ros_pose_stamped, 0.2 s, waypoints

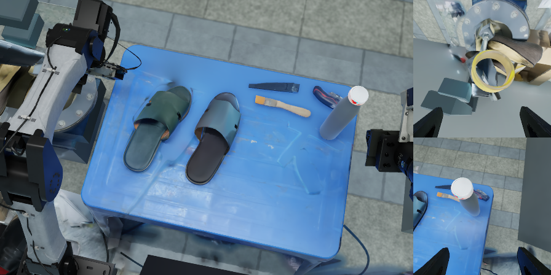R 373 -286 286, 61 12 -78, 20 -98 0, 78. L 444 410 157, 18 58 -79, -97 -1 -22, 92. Camera 54 -6 1075, 29 6 -95, 21 -98 0
right_pose: {position: {x: 0.3729, y: -0.2860, z: 0.2857}, orientation: {x: -0.939, y: -0.093, z: -0.329, w: 0.031}}
right_gripper: {position: 0.0781}
left_pose: {position: {x: 0.4441, y: 0.4096, z: 0.1569}, orientation: {x: -0.697, y: 0.641, z: 0.140, w: 0.290}}
left_gripper: {position: 0.0917}

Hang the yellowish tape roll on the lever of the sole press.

right_pose: {position: {x: 0.3730, y: -0.2859, z: 0.2859}, orientation: {x: -0.939, y: -0.093, z: -0.330, w: 0.031}}
right_gripper: {position: 0.0785}
left_pose: {position: {x: 0.4447, y: 0.4075, z: 0.1596}, orientation: {x: -0.695, y: 0.641, z: 0.140, w: 0.294}}
left_gripper: {position: 0.0922}
